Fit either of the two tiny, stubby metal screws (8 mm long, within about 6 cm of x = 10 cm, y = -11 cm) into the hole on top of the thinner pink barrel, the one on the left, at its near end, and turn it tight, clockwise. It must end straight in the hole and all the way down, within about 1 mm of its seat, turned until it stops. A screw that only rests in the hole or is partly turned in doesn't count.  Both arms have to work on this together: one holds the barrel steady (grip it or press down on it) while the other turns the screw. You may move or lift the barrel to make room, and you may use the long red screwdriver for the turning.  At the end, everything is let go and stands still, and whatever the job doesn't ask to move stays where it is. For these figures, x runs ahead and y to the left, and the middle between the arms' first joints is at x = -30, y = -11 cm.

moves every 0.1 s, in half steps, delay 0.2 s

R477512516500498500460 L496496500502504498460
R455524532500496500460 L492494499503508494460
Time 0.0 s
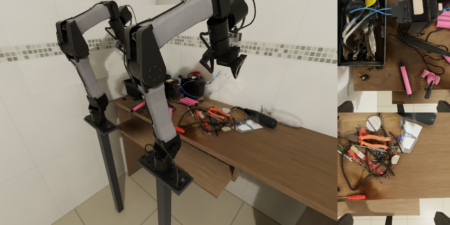C529 R553547406533587536572501431092 L454549500534588533572498431092

R436532544500496500460 L492490497505512491473
R454514528504502496478 L495490494505512491494
R462508524505506491488 L501480490509516487500
R460512528505508491500 L501476490511518485500
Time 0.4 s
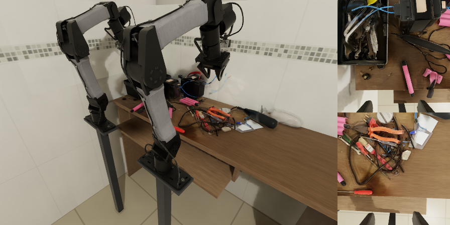C529 R543554413526590536578502437033 L452550501533588533572499430047

R445522537503506494500 L499474490512520483500
R463512530505506493500 L503476490511518485500
R468512527505510493500 L505476489511518485500
R465514529505510493500 L505476489511520483500
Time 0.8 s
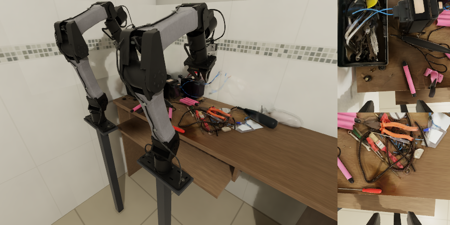C529 R534558419525590536580502440032 L450549501538586534569498427047

R447520539505506493500 L501474490512520483500
R464512527505508493500 L505476489511518485500
R468512527507510493500 L507474487511520485500
R467516531507510493500 L507476487511522483500
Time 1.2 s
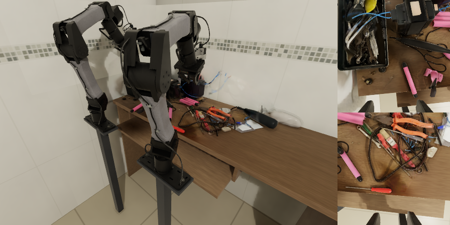C529 R525563425525590536581501442032 L448548501542584534565498424047

R451526541505506493500 L503474488512522483500
R465516531506508495500 L507476485511520483500
R469520535504510496500 L509474483511520483500
R465526539504510496500 L507474483511520483500
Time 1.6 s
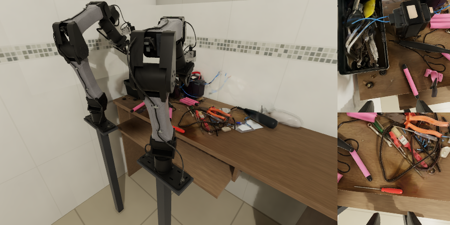C529 R516566430525589538582501443032 L447547502547581534561497421047

R450536547501506494500 L503474484512522483500
R465528535502506496500 L506478481511520485500
R469524537504508496500 L506478479509520485500
R465524539503508494500 L506478477509522483500
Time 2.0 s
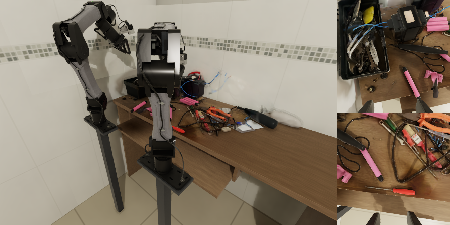C529 R509570435524589538583501444032 L445545502552578534558498418047

R450532547503506494500 L502476480509522483500
R461528536501504494500 L506480475507520485500
R467524537504506496500 L510480473505520486500
R463524539504506496500 L507480471505522484500
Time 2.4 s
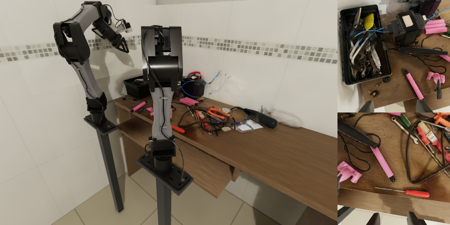C529 R501575441524589538584501446032 L444543503556575535553500415047

R448532547503504494500 L503478472504522482500
R461522540504504496500 L508480473503520484500
R462514544508504495500 L510478473503520484500
R460508550510504495500 L510478475503522484500
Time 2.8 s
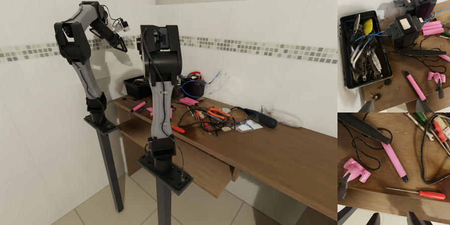C529 R492581446523590536585499447032 L442542503561572535549501413047

R445514557510502495500 L506476477502522482500
R458510546508502495500 L508476479503518484500
R460510546508504495500 L514478477501516486500
R458510550508504495500 L518480476499512486500
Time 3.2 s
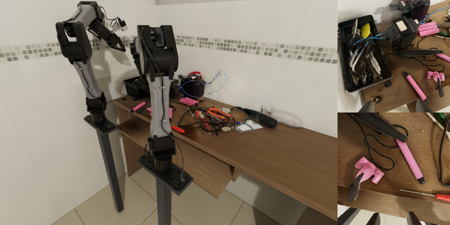C529 R483587453522590537586499449032 L440541502565569532543502410047

R445518559508502495500 L516480478499510488500
R458516544508502495500 L514482481497508488500
R460518542506502495500 L514482481497508488500
R458518546508502495500 L513484485497506490500
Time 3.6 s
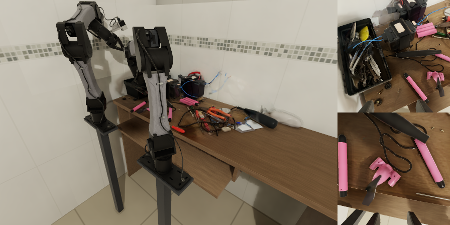C529 R475592459522590537587499451032 L441541501567567531540502408047

R447526557508502495500 L509492489497504492500
R460522542506502495500 L504496496
R463528539506504495500
R464530543506504495500
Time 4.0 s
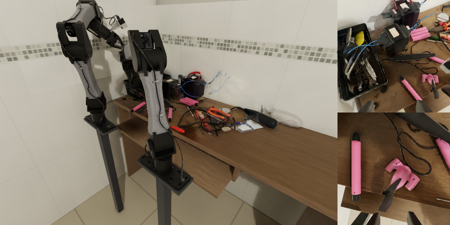C529 R468596464521590538588500452032 L443539499571565529538500407047

R456538550508502495500
R463534539506502495500
R473532533506502495500
R479522532506504495500
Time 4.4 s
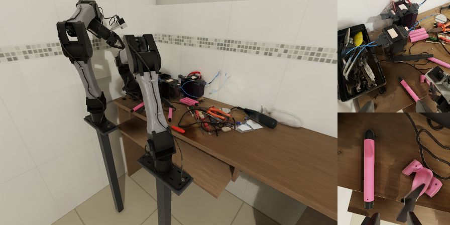C529 R460604470521590538588500453032 L443539499571564528537499407047

R481520534508504495500
R482522528505504493500
R486520521505504493500
R488514519505504493500
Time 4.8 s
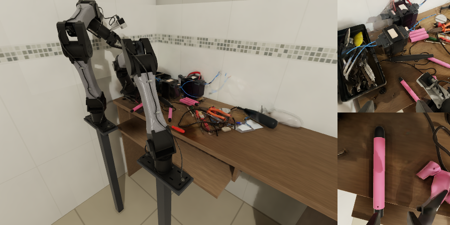C529 R457608473520590538588500453032 L443539499571564528537499407047

R492510519505504493500
R492510519505504493500
R493510517503504494500
R493514515503504494500
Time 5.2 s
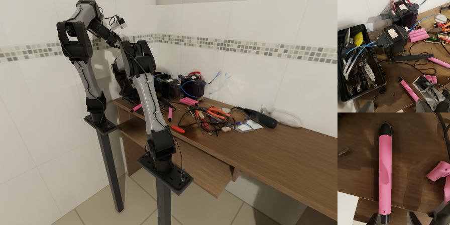C529 R455610475520590539588501453032 L443539499571564528537499407047

R495510512503504494500
R499506510503502494500
R501500508503502494500
R501498508503502494500
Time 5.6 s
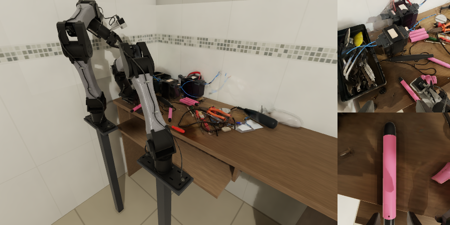C529 R454613476520590539588501452032 L443539499571564528537499407047

R501498508503502494500
R501498508503502494500
R502500504501502494500
R504504500
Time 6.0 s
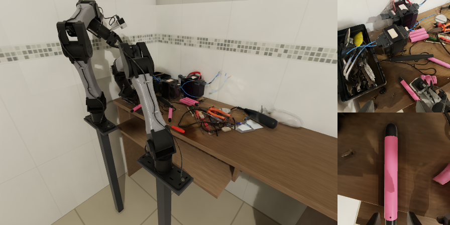C529 R453612477521590540588501452032 L443539499571564528537499407047

R504504498
R504502498
R504500498
R502500496
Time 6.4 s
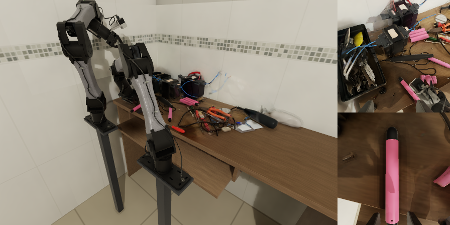C529 R453612478523589541588500452032 L443539499571564528537499407047

R502502496
R502502496
R502502496
R502502496
R505516506
R507528513502500498500
R508534521
R506526520
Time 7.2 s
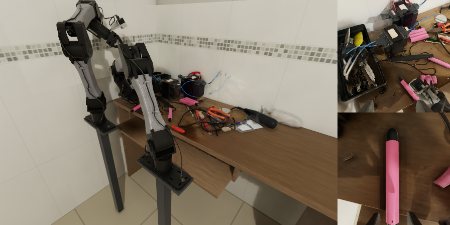C529 R454614478523589540587499451032 L443539499571564528537499407047

R504522520
R502518518506498501500
R502518518506498501500
R505518514
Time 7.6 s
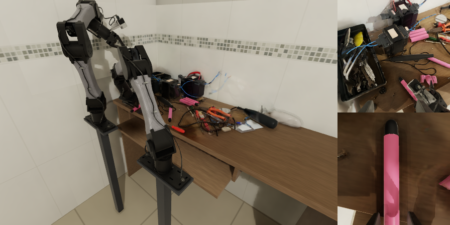C529 R453617478524589539587498451032 L443539499571564528537499407047

R507522509
R509526507
R509530507
R509532505
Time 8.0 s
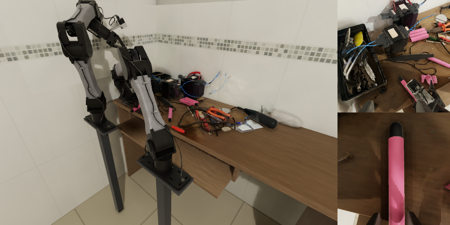C529 R453618480523588541587499451032 L443539499571565528537499407047

R509526505
R509520505
R509514505
R509514505
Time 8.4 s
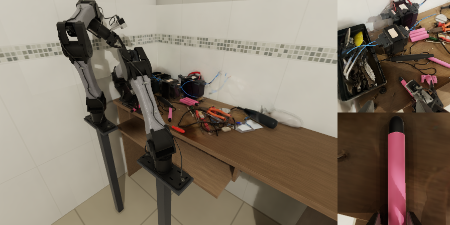C529 R453621480523588540587499451032 L443539499571565528537499407047

R511514505
R510514503
R510510503
R509504505
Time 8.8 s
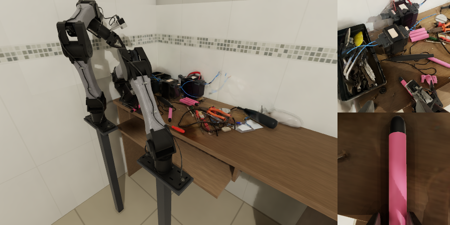C529 R453622480523588541588499452032 L443539499571565528537499407047

R505500506
hold
hold
hold
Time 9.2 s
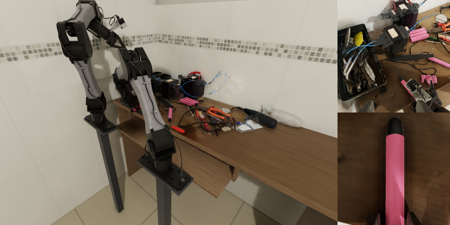C529 R454622480523588541588499452032 L443539499571565528537499407047

hold
R500502498500500500480
R500502498500500500480
R500500500500500500489
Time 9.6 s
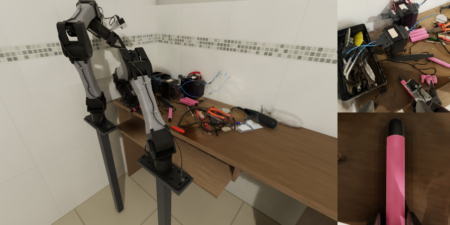C529 R454622480523588541588499452023 L443539499571565528537499407047

R500500498500500500493
R498500498500500500493
R498500498500500500493
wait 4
R505472493500496500490
R509442487500492500490
R514414479500488500490
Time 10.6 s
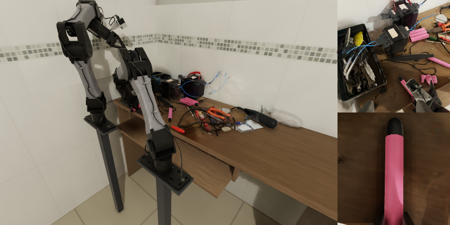C529 R454622480523588542588499452020 L443539499571565528537499407047

R512412483500488502490
R518390482502476504490
R528384481503464506490
R526402480501466506490
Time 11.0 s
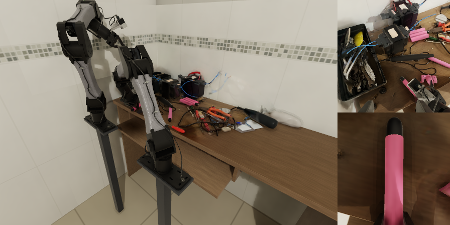C529 R456617478523588542590497457020 L443539499571565528537499407047

R519416488503458508490
R511436489501450508490
R509452489501442510490
R506452501505438512490
